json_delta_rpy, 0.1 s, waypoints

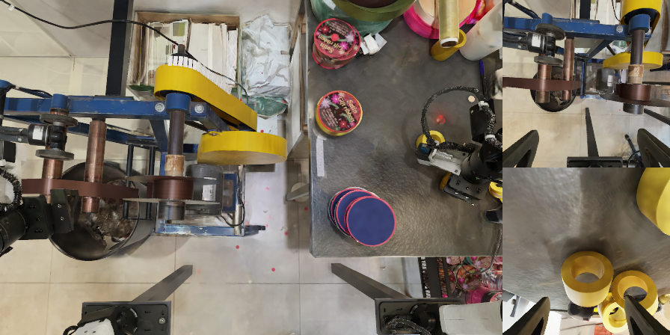R 313 -416 64, -12 -23 -97, 87 -49 0, 69. L 272 395 253, 43 -2 -90, 3 -100 3, 94. Camera 233 53 843, 14 0 -99, -1 -100 0

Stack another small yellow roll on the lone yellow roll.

{"right": {"position": {"x": 2.1, "y": -1.0, "z": -31.4}, "rotation": {"roll": 0.6, "pitch": -0.2, "yaw": -0.4}}, "left": {"position": {"x": 0.0, "y": -0.1, "z": 0.1}}}
